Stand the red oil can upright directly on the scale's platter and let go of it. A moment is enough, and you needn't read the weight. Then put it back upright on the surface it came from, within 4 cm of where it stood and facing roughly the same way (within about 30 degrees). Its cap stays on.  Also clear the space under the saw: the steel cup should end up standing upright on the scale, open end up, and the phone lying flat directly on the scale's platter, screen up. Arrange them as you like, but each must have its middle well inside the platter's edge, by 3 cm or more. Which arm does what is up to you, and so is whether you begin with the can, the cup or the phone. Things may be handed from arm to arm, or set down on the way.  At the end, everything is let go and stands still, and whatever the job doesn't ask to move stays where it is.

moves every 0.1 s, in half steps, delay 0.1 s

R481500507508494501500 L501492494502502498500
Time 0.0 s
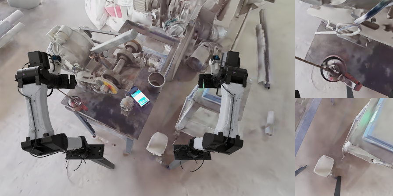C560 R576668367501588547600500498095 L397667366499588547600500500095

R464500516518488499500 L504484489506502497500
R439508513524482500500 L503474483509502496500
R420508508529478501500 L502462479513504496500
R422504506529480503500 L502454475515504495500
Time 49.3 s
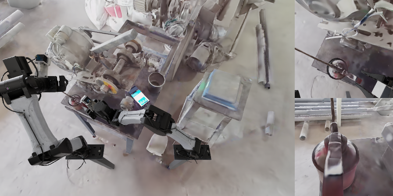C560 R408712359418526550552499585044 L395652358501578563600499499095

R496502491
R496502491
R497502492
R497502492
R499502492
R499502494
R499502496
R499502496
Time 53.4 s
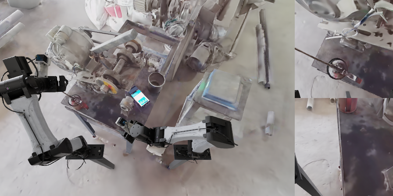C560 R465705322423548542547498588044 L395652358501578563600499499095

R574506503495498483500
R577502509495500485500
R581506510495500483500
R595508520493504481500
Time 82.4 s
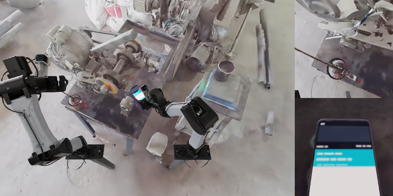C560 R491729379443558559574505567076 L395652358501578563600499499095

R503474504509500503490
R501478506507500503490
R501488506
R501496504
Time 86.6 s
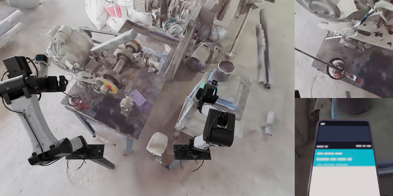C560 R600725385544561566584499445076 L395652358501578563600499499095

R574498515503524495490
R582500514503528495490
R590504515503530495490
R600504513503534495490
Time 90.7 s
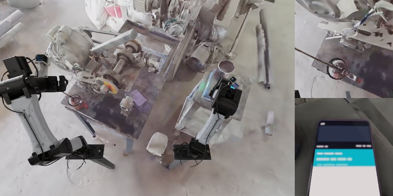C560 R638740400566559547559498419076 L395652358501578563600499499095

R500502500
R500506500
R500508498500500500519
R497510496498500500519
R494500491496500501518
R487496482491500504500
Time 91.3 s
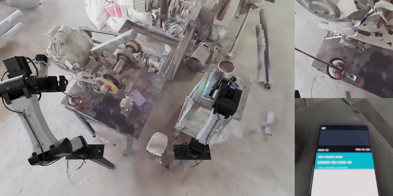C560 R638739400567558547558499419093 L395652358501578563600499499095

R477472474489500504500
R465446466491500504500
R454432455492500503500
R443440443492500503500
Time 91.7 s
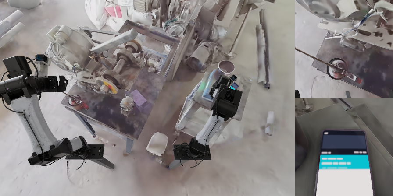C560 R636732400568557547558498419093 L395652358501578563600499499095

R438466436487502506500
R438484434485502509500
R444490437485502509500
R449492440485502509500
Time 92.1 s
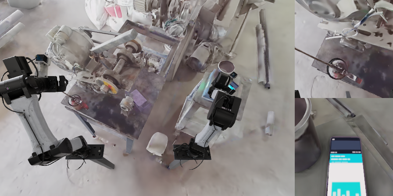C560 R627718394568555549559499419093 L395652358501578563600499499095

R456488449489500506500
R460488458493500505500
R469504465491500506500
R481520471489500506500
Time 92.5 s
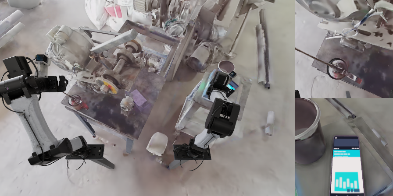C560 R622710391568553550559501419093 L395652358501578563600499499095

R489532473487502506500
R491534473487500506500
R492532475489500506500
R490532475489500506500
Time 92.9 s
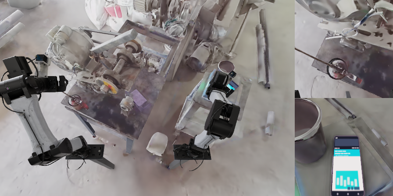C560 R621711390568554549559500419093 L395652358501578563600499499095

R492526479491500506500
R496512489494500503500
R497502496
hold
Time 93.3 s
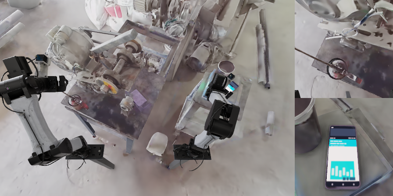C560 R620715388567558547559498419093 L395652358501578563600499499095

hold
hold
hold
hold
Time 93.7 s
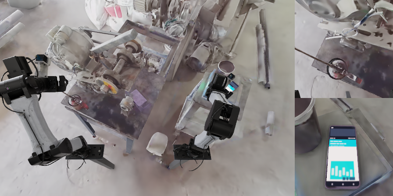C560 R620714388567558547559498419094 L395652358501578563600499499095

hold
hold
hold
hold
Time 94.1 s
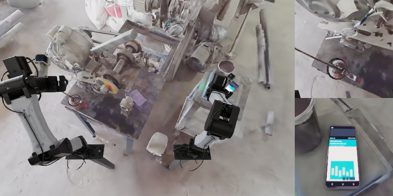C560 R620714388567558547559498419094 L395652358501578563600499499095

hold
hold
hold
hold
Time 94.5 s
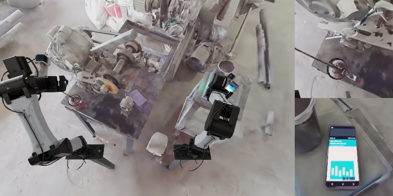C560 R620714388567558547559498419094 L395652358501578563600499499095

hold
hold
hold
hold
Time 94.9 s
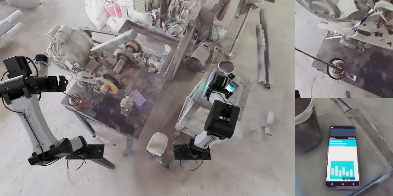C560 R620714388567558547559498419094 L395652358501578563600499499095

done
